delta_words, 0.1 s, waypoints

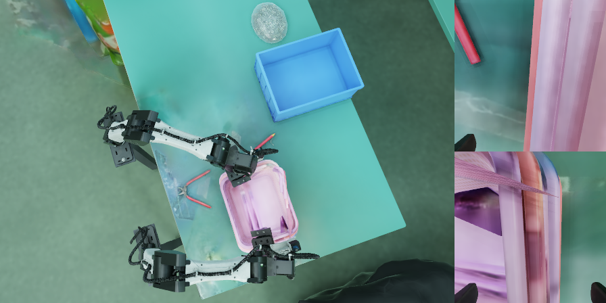R 136 1255 -82, 23 92 33, 28 26 -92, 92. L 39 1293 174, 28 96 -9, 36 -19 -91, 93. Camera 1362, 0 98 19, 100 0 0

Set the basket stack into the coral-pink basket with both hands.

R left 21 up 64 near 22 tipaway 0 open 1 L left 15 up 81 away 5 tipnear 2 cw 3 tipright 7 open 1
